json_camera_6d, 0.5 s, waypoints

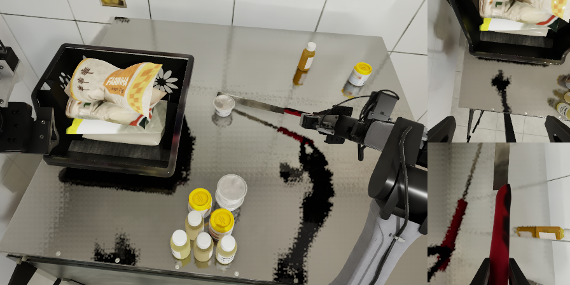R 297 -72 860, -43 -30 85, 14 -96 -26, 19. L -304 -8 472, -7 17 98, 100 2 6, 92. Camera 702, 5 -58 -81
{"right": {"position": [0.297, -0.072, 0.860], "rotation": [-0.891, -0.002, -0.454, 0.136, -0.955, -0.263], "gripper": 0.019}, "left": {"position": [-0.304, -0.008, 0.472], "rotation": [0.005, -0.986, 0.168, 0.998, 0.016, 0.064], "gripper": 0.092}}

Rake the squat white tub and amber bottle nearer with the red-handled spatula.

{"right": {"position": [0.390, -0.050, 0.783], "rotation": [-0.929, -0.281, -0.242, 0.352, -0.873, -0.339], "gripper": 0.000}, "left": {"position": [-0.304, -0.008, 0.472], "rotation": [0.005, -0.986, 0.168, 0.998, 0.016, 0.064], "gripper": 0.092}}
